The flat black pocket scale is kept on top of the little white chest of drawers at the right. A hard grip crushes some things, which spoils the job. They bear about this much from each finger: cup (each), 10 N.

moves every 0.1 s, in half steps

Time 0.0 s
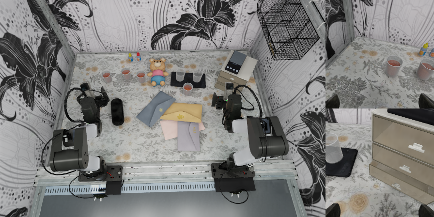C562 R580725398502541591600496499093 L412710395479524595597493523092

L504510520494504500500
L506520541486506502500
L511538584471514503490
L518548618459520506490
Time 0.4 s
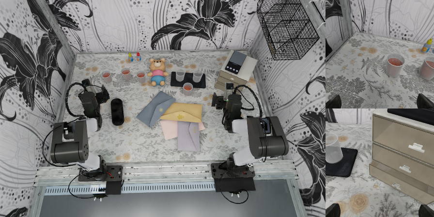C562 R580725398502541591600496499093 L412713403480532593597495523086

L525560635450526505489
L530572630446528505494
L531572596449524502500
L527568565455520501500
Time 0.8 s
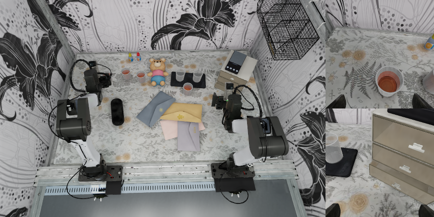C562 R580725398502541591600496499093 L414719426488550586599500513078

L521552524466514501500
L515536505478510500500
L513524495487508499500
L510514498493506499500
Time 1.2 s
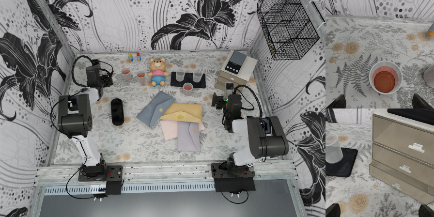C562 R580725398502541591600496499093 L415724427491558581599501510078

L510508502496506500500
L510504504498506501500
L507502506
L504500505
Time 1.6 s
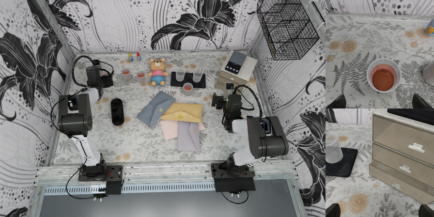C562 R580725398502541591600496499093 L416725427493560580600501508078

L502498504
L502498504
hold
hold
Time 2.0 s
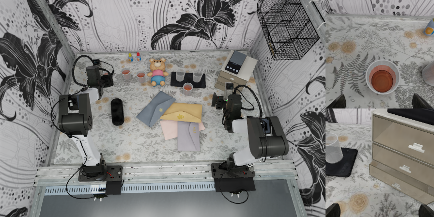C562 R580725398502541591600496499093 L416725428493560580600501507078

hold
hold
L498514512
L499530524
L502552542500500500494
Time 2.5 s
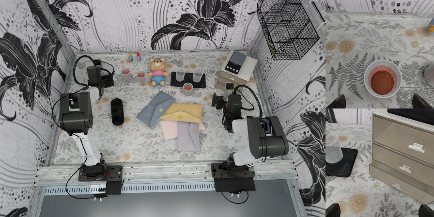C562 R580725398502541591600496499093 L416729429494561579600501507076

L502562553503498501494
L502552553504498500495
L499538550507498501500
L495510535509496501500
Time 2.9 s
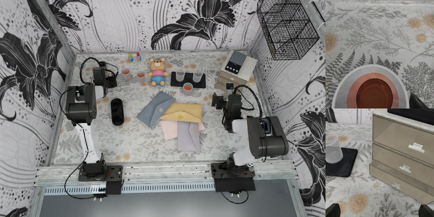C562 R580725398502541591600496499093 L418740436496563577600501505071

L494492522511496500500
L492484512509496501487
L492486508507496501487
L492488506506496500493
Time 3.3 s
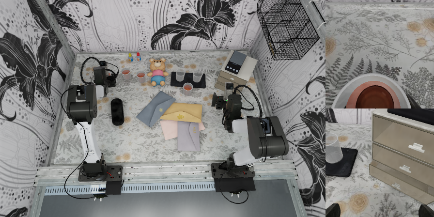C562 R580725398502541591600496499093 L418740438496562579600501505058

L493490505506496500500
L493492505504496500500
L492494501
L493498499500496500490
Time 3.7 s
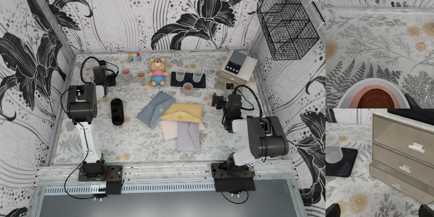C562 R580725398502541591600496499093 L418739438495560580600501506056

L495500498500498500490
L497500499500498500494
hold
hold
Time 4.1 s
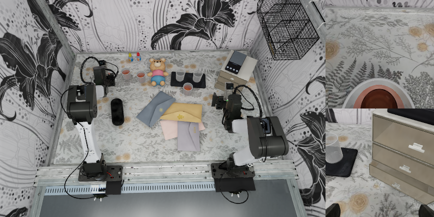C562 R580725398502541591600496499093 L418739438494560580600501507049

hold
L501482491
L501464482
L512434465
L521404450
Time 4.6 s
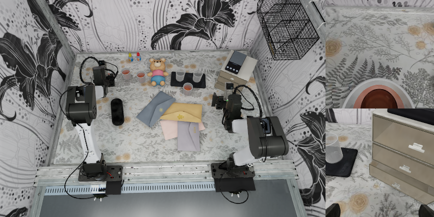C562 R580725398502541591600496499093 L418736436494560580600501507049

L555410445502504499500
L589436444500508500500
L631484435496512500500
L652516427489512500500
